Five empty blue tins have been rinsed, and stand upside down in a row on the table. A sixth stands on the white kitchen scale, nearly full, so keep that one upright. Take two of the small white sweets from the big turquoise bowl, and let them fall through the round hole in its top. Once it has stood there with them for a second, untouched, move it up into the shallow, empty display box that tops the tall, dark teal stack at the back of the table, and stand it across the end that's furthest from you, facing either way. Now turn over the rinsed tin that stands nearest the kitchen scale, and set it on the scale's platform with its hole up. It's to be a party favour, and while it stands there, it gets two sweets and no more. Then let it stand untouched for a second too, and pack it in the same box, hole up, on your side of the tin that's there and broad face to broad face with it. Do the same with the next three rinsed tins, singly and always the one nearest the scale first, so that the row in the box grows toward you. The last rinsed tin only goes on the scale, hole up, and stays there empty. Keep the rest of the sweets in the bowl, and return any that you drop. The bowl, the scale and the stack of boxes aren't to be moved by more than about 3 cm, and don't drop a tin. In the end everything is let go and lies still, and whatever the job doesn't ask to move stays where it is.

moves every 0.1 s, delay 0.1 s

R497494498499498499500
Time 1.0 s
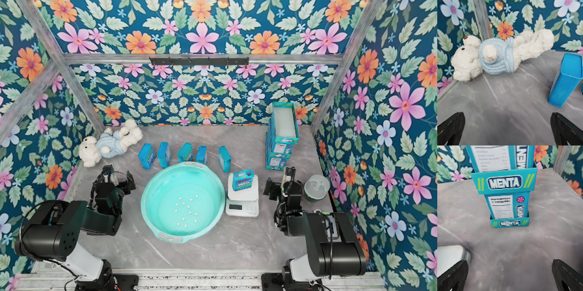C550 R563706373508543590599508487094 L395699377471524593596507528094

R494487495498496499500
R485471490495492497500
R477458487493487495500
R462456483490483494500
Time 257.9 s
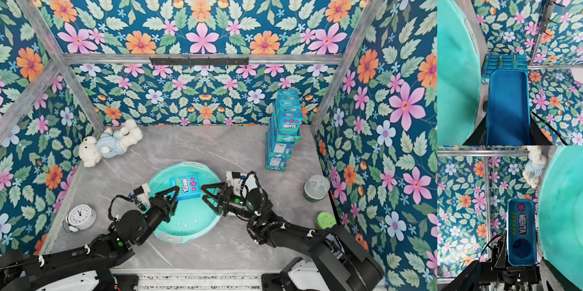C550 R485670341407501537500600499066 L465673346555505583505400503033

L497487500503498495490
L498487500503498496490
L498489500503499496490
L498491500502499497490
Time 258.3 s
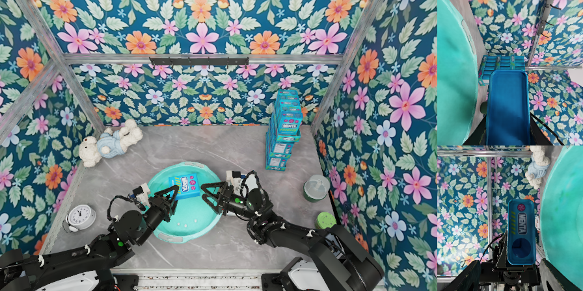C550 R485669341407499538499600500066 L465672346554503584503400502033

L499493500
L499496500
hold
hold
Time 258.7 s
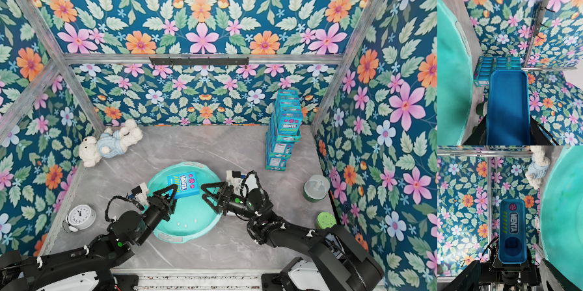C550 R485669341407499538500600501066 L464670346553501585501400500033

hold
R496501502
R492502504
R483501508
R477500512
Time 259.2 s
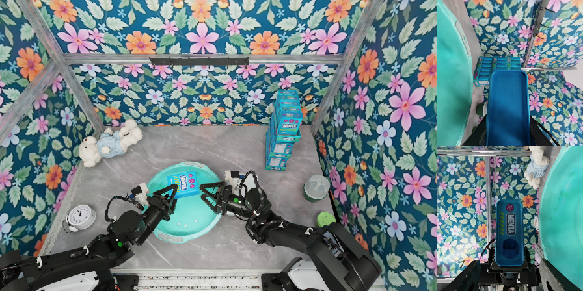C550 R483671342407501537500600500066 L464670346553501585501400500033

R475498514
R477498514
R484497510
R490496507
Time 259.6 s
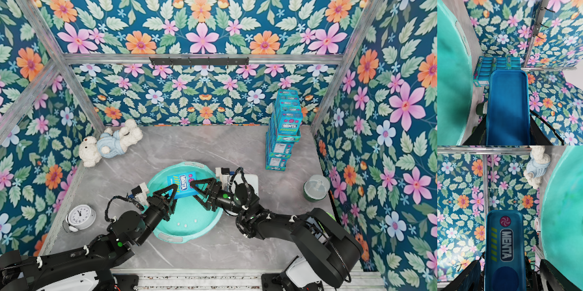C550 R475671346407501537501600500066 L464670346553501585501400500033

R496497504501500501460
R499498503501500500460
R500500501500500500478
R500501501500500500492
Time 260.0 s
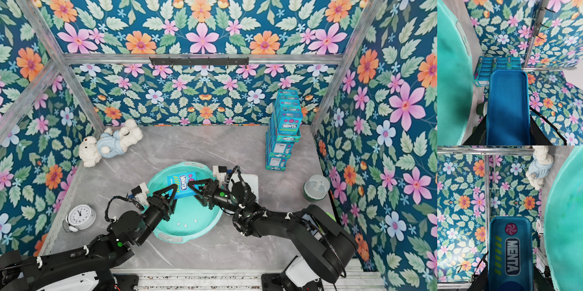C550 R473670347407500537500600501034 L464670346553501585501400500033

R500501501500500500492 L500499500500500500537
R500501501500500500492 L500500500500500500537
L498500496500500500523
L495502492
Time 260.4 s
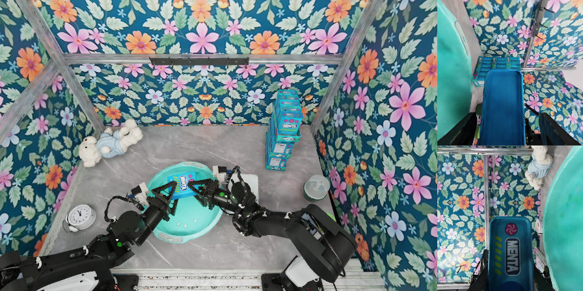C550 R473671347407500537500600500034 L464670346553500585501400500069

R503498503500501498490 L489503483499500502500
R507498505499503496490 L482510477498500504500
R513498507497506492490 L478518476498499510500
R520501510494509487490 L477520480498499514500
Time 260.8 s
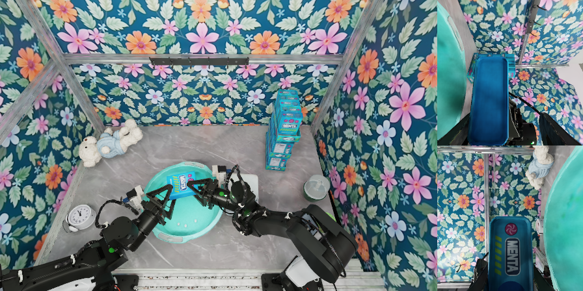C550 R473670347407501537501600501033 L461666340555496583497400497069

R527503515492512482490 L479522491499498521500
R532508519489514477490 L480527499499498527500
R533512517488515475490 L484530505500499531500
R535515515486515473490 L487527507500501532500
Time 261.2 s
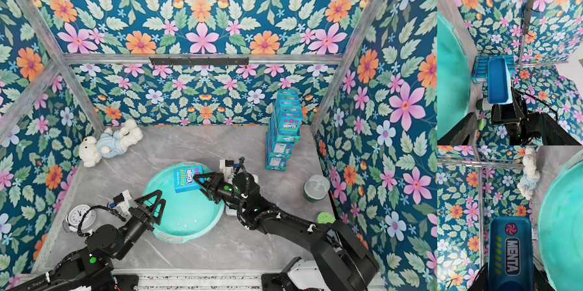C550 R480666351412514546514599497033 L454665336554499584507400494069

R537519513485515472490 L490519505502503530500
R539521512485516472490 L492515504502505529500
R541520511486516472490 L493514505503506529500
R542519509486516472490 L492513506503506529500
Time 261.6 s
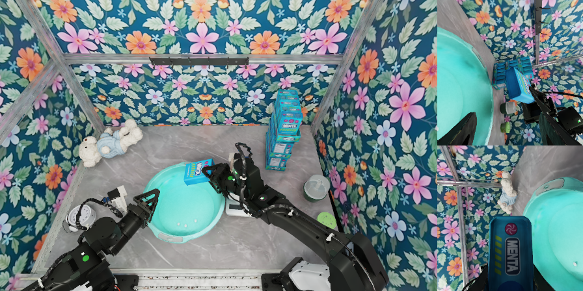C550 R488666357426537555534593484033 L449668339551510585531405492069

R543517509487516473490 L493513506503506528500
R543518509487516473490 L493513506503506528500
R544524509485516472490 L493514506503506528500
R544526508485516471490 L492513507503506528500
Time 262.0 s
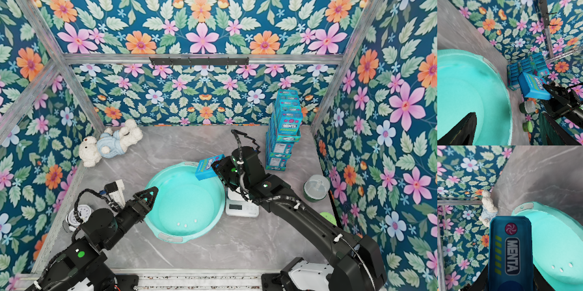C550 R497666362444556561550581471033 L445668341549518585552416488069

R545526507485517472490 L492511507503506527500
R545525506486517472490 L492510507504506527500
R544526504487517472490 L492510507504506526500
R542527503487516472490 L491510508504505526500
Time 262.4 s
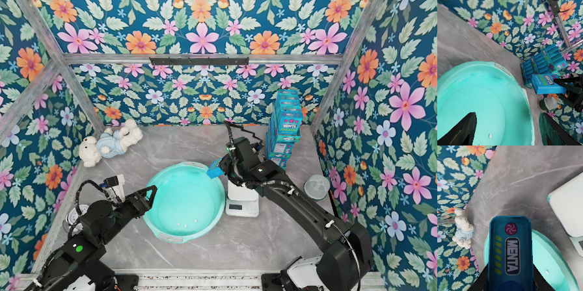C550 R506670367469574560562564454033 L442670344546526585570430483069

R540529501487517472490 L491509509504505526500
R539530500488517473490 L490507509504505526500
R536532498488518473490 L489507509504505526500
R534532496488518473490 L488506508505504526500
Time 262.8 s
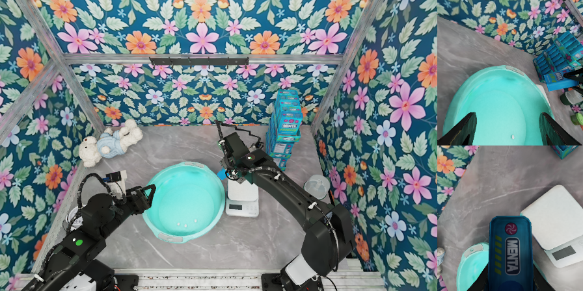C550 R513678371495584554568542440033 L439671347542533585583449479069

R529531495489518473490 L488507508505504526500
R525531492490518473490 L488507508504504526500
R523529490491517475490 L487506508504503525500
R523525489492515477490 L487505508504503523500
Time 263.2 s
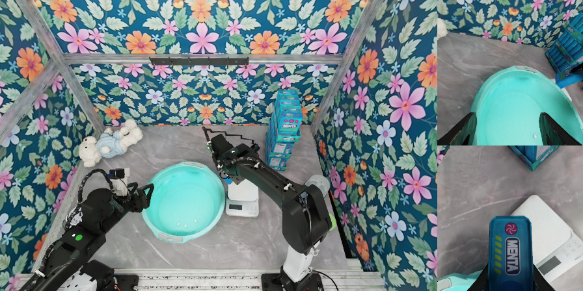C550 R517689373521587544566521428033 L436671350537537585591469474069

R522519488494513481490 L487505506503502520500
R520513488496510484490 L488505505503501517500
R518509489497508487490 L490504504502501514500
R516507490497506489490 L491504504501500512500
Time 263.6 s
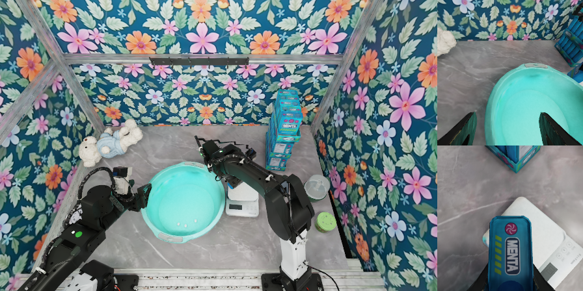C550 R519697373536585538561509421033 L434672351533540586594486470069

R515506490497506490490 L491504504501500511500
R514506490497505490490 L492503504501500509500
R513506490497504491490 L492503504501499509500
R513507490497503491490 L492503503501499508500
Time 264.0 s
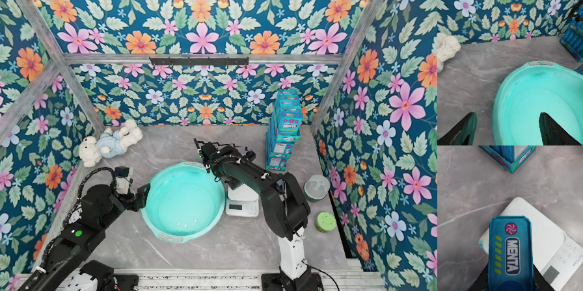C550 R520699373539585536559507419033 L432672352531541586595494469069

R513505490497503492490 L494503503500499507500
R513504490497503492490 L495503502500499506500
R513503490497502492490 L495503502499499504500
R513503489497502492490 L496503502499499503500
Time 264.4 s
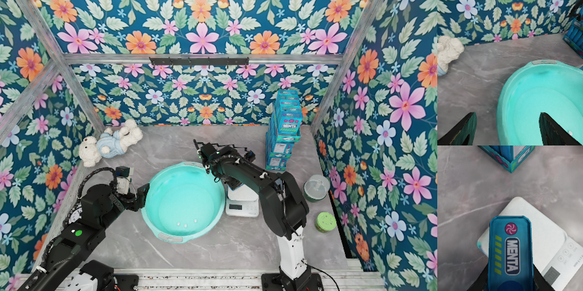C550 R520700373540584536558506419033 L432672352529541587595498469069

R513503489497502492490 L497502502499500503500
R513503489497502492490 L497502502
R512503490497502493490 L497501501
R511503490497501494490
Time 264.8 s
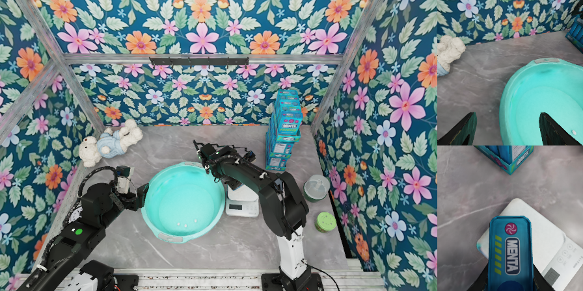C550 R521700372542583536558506419033 L431673353527542586595500470069

R508502493497501496490
R504501496498500498490
R501500498
hold
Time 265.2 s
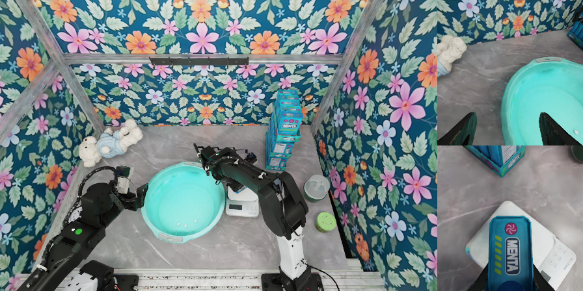C550 R523701370546582533557501418033 L430673353527543586595501470069

hold
hold
R499500500500500500522
R499500500500500500522
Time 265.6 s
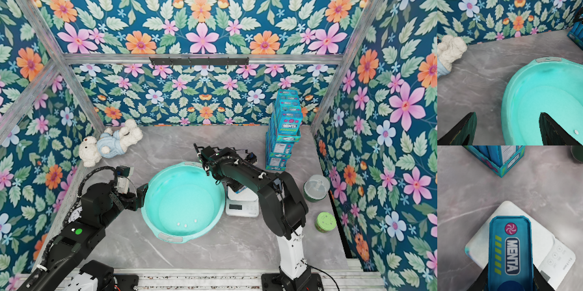C550 R523701370546582533557501418036 L430673353527543586595501470069

R499500500500500500516
R499500501
R498493500
R497487499
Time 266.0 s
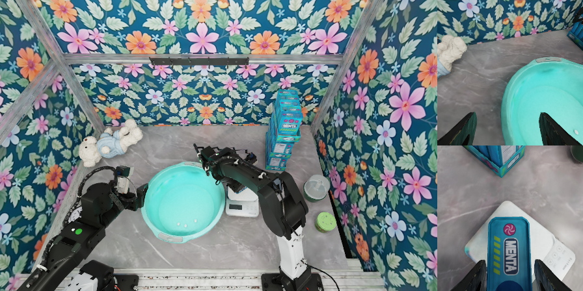C550 R523701370547582533557500418054 L430673353527543586595501470069

R492470496
R488456494
R484446489
R484444483
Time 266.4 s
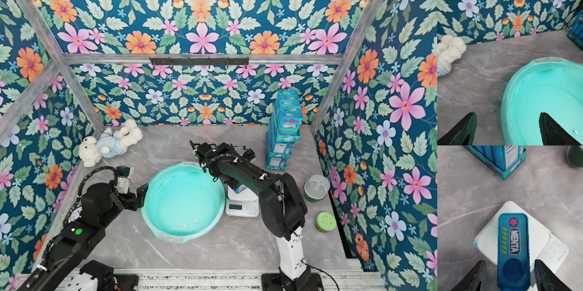C550 R519692370545582534558502418054 L430673353527543586595501470069

R489456481498502499500
R495470482496502497500
R503487486496503496500
R505495491496502497500
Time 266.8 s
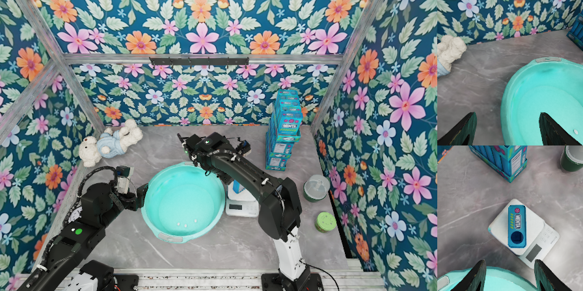C550 R514678366544582536558504419054 L430673353527543586595501470069

R504499495498502498500
R502498498
R500498499
R500498500
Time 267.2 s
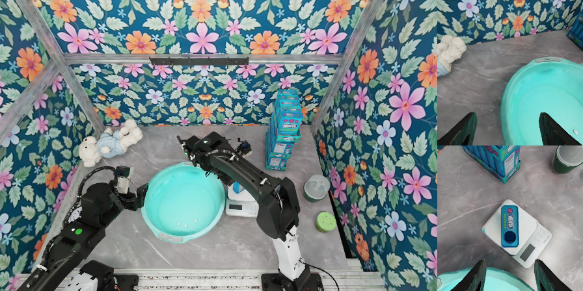C550 R515677364547582533557500418054 L430673353527543586595501470069

R499498500
hold
hold
hold
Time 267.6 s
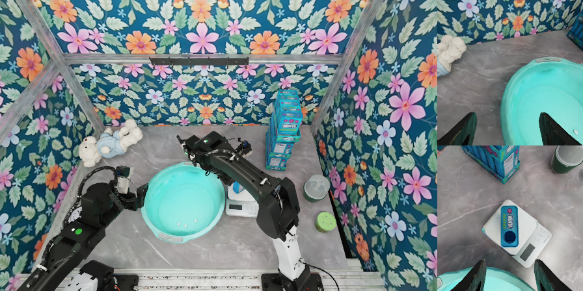C550 R515677364547582533557501418054 L430673353527543586595501470069

hold
hold
hold
hold
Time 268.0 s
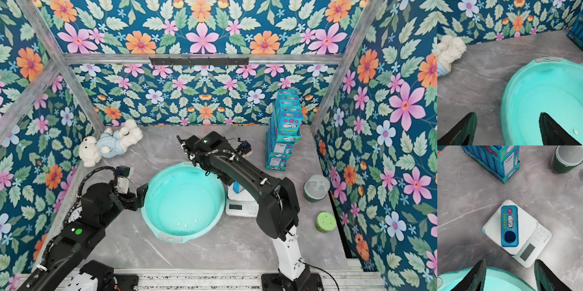C550 R515677364547582533557501418054 L430673353527543586595501470069

hold
hold
hold
hold
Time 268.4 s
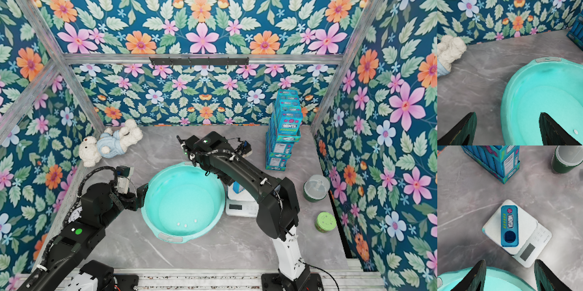C550 R515677364547582533557501418054 L430673353527543586595501470069

hold
hold
hold
hold
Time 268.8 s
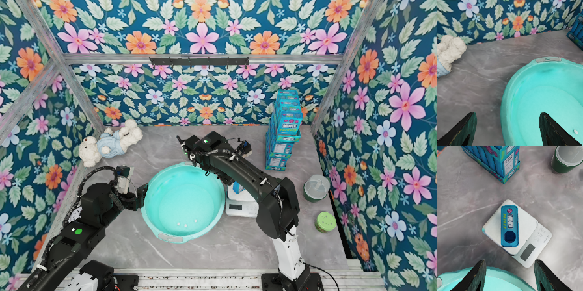C550 R515677364547582533557501418054 L430673353527543586595501470069

done
